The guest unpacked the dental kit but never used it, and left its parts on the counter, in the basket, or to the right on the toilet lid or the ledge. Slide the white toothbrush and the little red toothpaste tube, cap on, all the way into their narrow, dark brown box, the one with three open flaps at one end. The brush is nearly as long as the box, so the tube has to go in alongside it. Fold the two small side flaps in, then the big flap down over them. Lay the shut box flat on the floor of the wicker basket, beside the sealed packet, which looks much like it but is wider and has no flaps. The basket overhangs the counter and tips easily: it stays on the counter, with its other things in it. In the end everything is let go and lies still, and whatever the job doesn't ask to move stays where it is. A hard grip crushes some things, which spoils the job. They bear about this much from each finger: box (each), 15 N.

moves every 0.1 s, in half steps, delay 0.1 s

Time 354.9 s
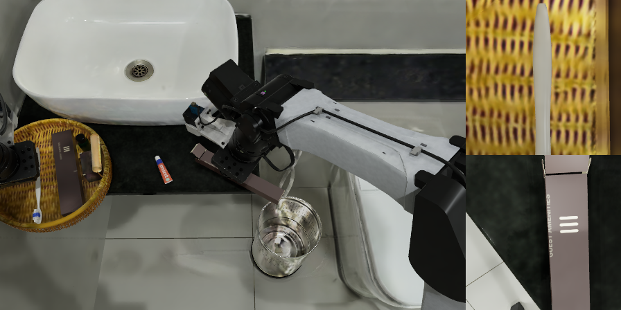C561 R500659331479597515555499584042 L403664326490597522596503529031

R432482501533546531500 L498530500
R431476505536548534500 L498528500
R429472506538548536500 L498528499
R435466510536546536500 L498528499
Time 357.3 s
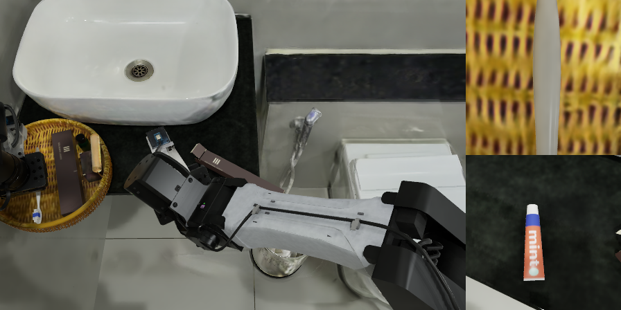C561 R474659325471574560589498545042 L402674326490597521595504530031

hold
hold
R484512518500498500500 L500500500500500500495
R467520539500494500500 L500500500500500498495
R454528555500494500500 L500500500500500500490
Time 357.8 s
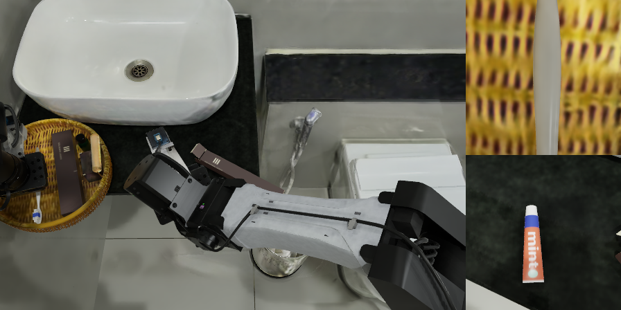C561 R474661326472574560589497545042 L402674326490597521595504530028

R447520561501492504500 L502500500500500500490
R462500545501492506500 L502498500500500500490
R470500528501492506500 L502498500500500500491
R477506516500492506500 L502498500500500500492
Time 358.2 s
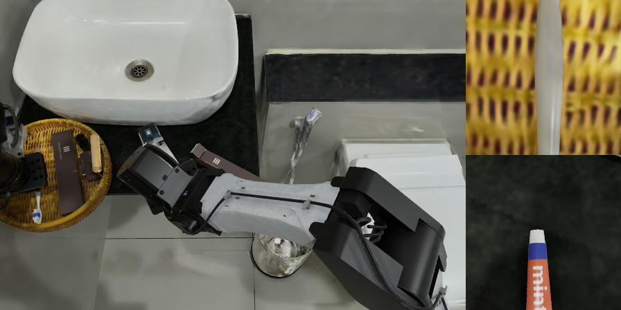C561 R469668333473575560589496546042 L402674326490597521595503530013

R479504514500492506500 L502498500500500500494
R481510515500494506500 L502498500500500500495
R483510515501494506500 L500498500500500500495
R485512514501494504500 L500498500500500500495
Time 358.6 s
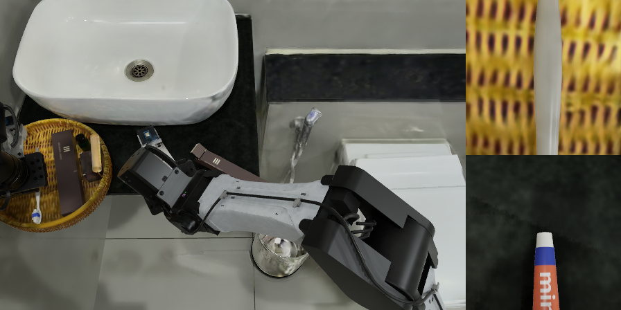C561 R468671334471575560588497547042 L402674326490597521595503530009

R488508511501494504500 L500498500500500500505
R490508511
R493506512
R495512512
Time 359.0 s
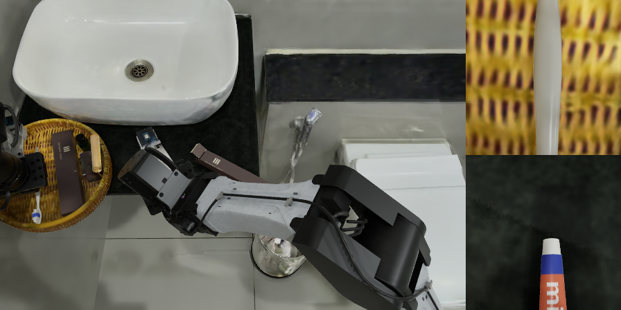C561 R466673335470574560588498547042 L402674326490597521595503530009

R494518510
R496520507
R496514507
R498506507
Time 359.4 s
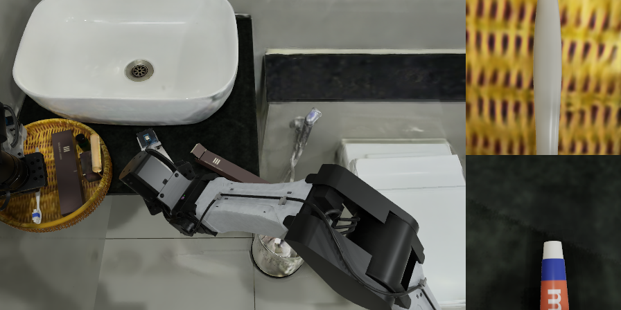C561 R466676335470574560588498547042 L402674326490597521595503530009

R497500505
R497500505
R499500504
R499500504
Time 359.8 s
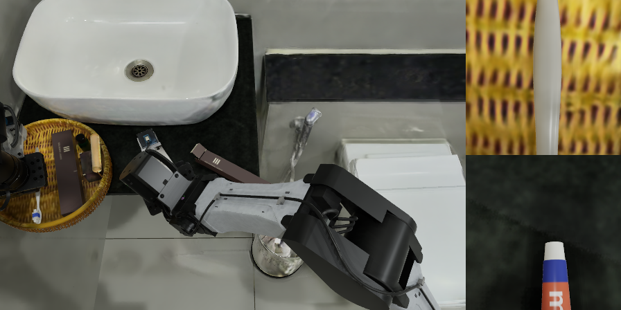C561 R466676335469574560588498547042 L402674326490597521595503530009

R499500504
hold
hold
hold
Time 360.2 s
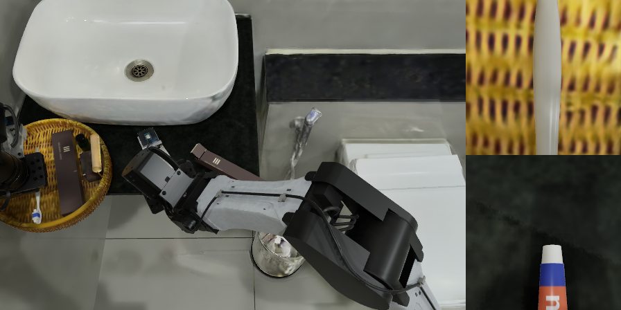C561 R466676336468574559587498549042 L402674326490597521595503530009

hold
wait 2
R500500500500502500495 L500488500500500500507
R500500500500502500495 L502476500
R500498500500502500494 L500446500
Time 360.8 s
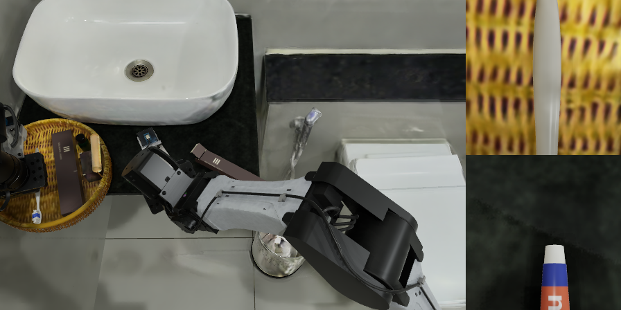C561 R466676336468574559587498549038 L402673325490598519595503530009

R500500500500502500494 L499420504
R500500500500500500494 L498432507
R500500500500500500494 L505432503
R500498500500500500494 L513434493496498499500
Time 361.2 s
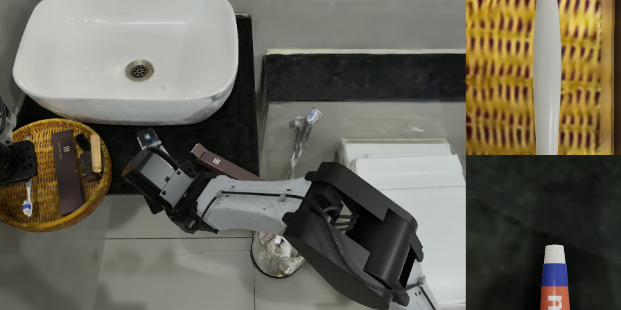C561 R466676336468574559587498549031 L402663326490597522595503530009

R500500500500500500494 L511442495
R500500500500500500494 L531440500497490497500
R500500502500500500494 L551448499495482495500
R500500502500500500494 L568448499492476494500
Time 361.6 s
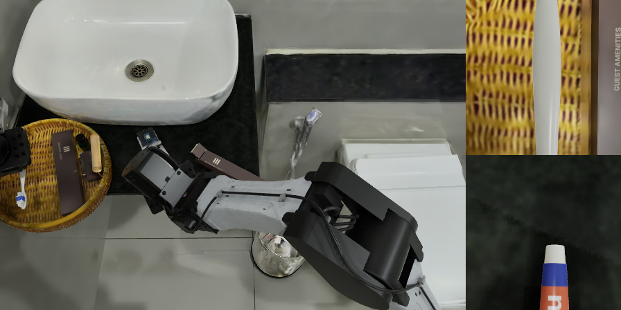C561 R466676336468574559587498549021 L406653327492598520594501533009

R500500500500500500494 L548462500493478498500
R500500502500500500494 L545468499494472500500
R500500502500500500494 L551472497492468500500
R500500502500500500495 L565468502490466501500
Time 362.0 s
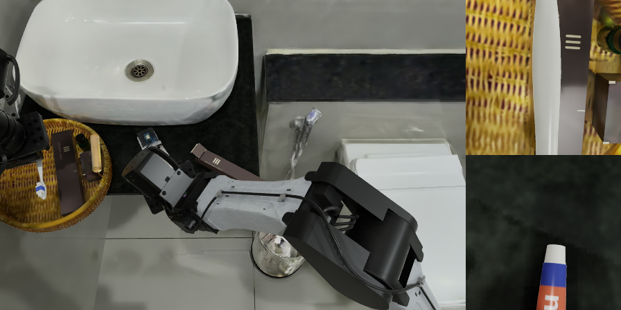C561 R466676336468574559587498549016 L416646327493598518591499540009

R500500502500500500495 L549478506492472500500
R500500502500500500507 L548490502490468502500
L553500499489464505500
L569498505491462506500
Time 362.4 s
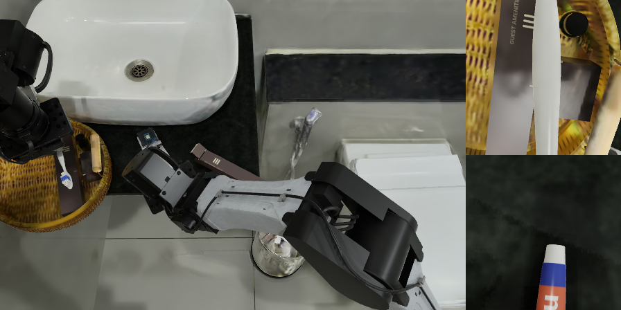C561 R466676336468574559587498549016 L426641328493599514586499551009

L553500507495470505500
L547512507496466507500
L551522506496462507500
L565530512496460509500
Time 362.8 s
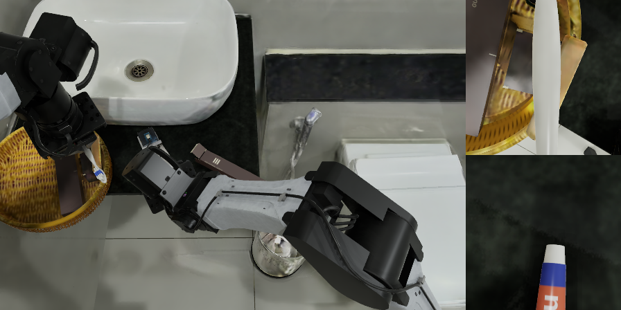C561 R466676336468574559587498549016 L438640329492599511579500562009

L554526511498470509500
L546532511500468508500
L546538511501468510500
L532532512501474510500
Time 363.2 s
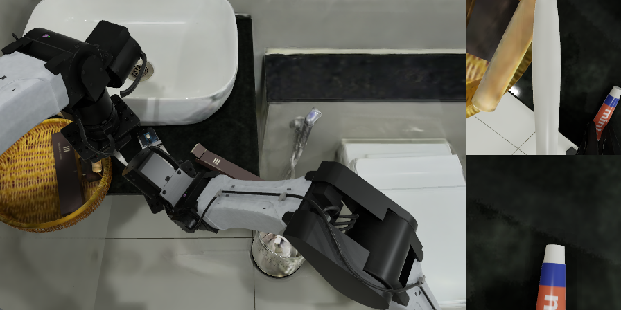C561 R466676336468574559587498549016 L449644330489599508570502572009

L517524510502484510500
L498512509504488507500
L490506511504492507500
L490506511504496507500
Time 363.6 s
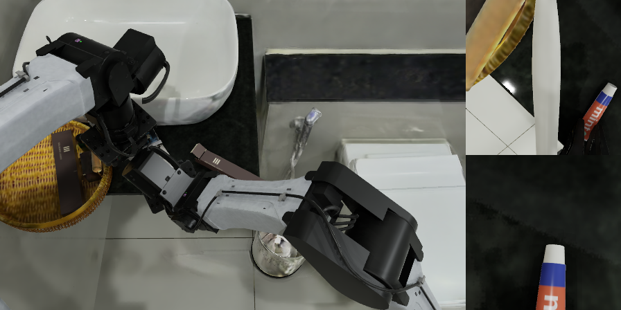C561 R466676336468574559587498549016 L454647330487599506564503577009

L492508510502498508500
L494508510
L496508507
L497504505
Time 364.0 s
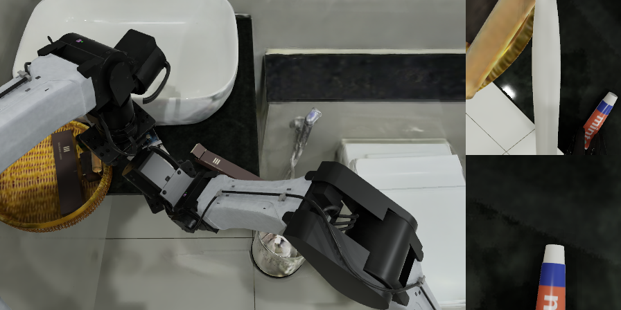C561 R466676336468574559587498549016 L453647331485599507563504578009

L501500504
hold
hold
hold
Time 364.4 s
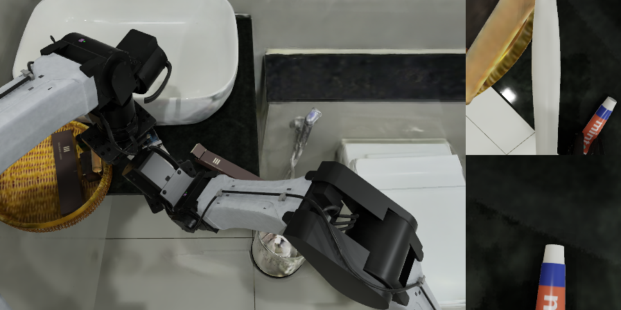C561 R466676336468574559587498549016 L453647332484598508563504578009

hold
R510494499
R520488499
R545476497
R569464495
R585450485
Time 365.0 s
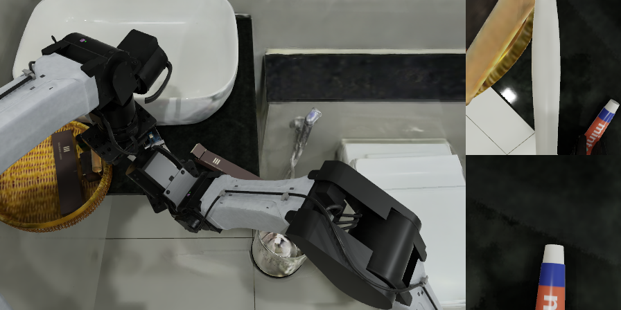C561 R468676336468574559587499549016 L453648332484598507563505578010

R582436475
R570426468
R569424470507492496500
R575430479510486489500
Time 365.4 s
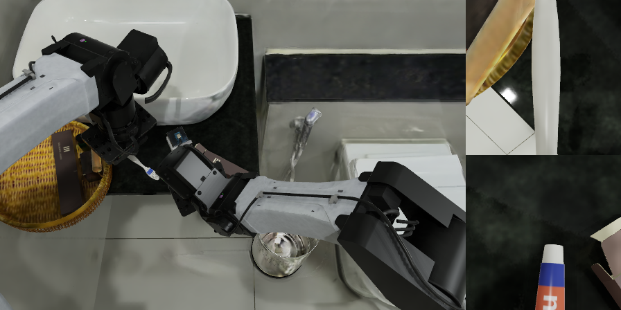C561 R481671333470576558587497549016 L453648332484598507563505578010

R571444486509486485500
R576452489510478475500
R578452490512472468500
R586452489513466462500 L516510500502494500500
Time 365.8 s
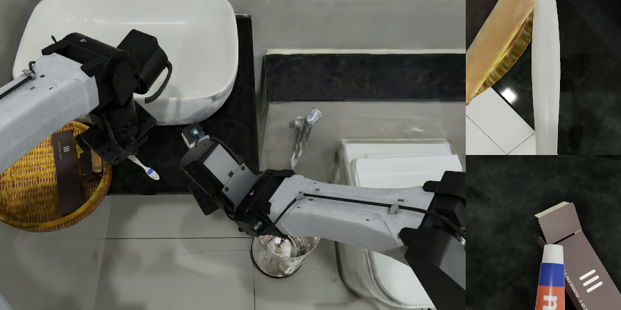C561 R491663332471576559583489555016 L453648332484598507563505578010

R590448489514464459500 L536522503502488500500
R590450488514462457500 L549534506504482501500
R591454485515462455500 L560540509505480503500
R593458483513462455500 L556540510507478502500
